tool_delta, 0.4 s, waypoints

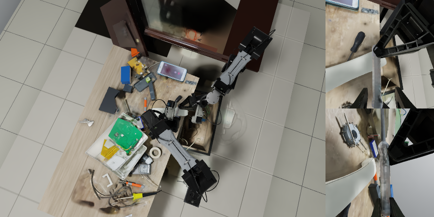R 88 1040 250, -92 32 -21, -34 -93 10, 13. L 60 1028 192, 49 73 48, 87 -35 -34, 40. Camera 1153, -1 97 23, 100 1 0

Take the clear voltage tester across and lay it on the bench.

R500500500500500500487 L492494507500496496501
